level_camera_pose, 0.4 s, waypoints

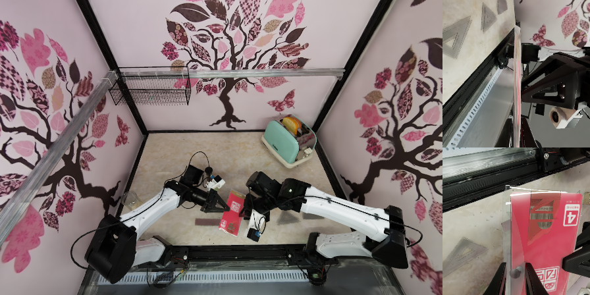R 83 692 241, -52 85 -5, -82 -49 29, 20. L 13 687 266, 90 31 -30, 29 -95 -10, 9. Camera 881, 0 76 64, 100 1 0
R521673310448585495418451529020 L503672316590531470529405490009

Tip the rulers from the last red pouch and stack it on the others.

R522673310422563503439424521014 L502673317593519469518402495002
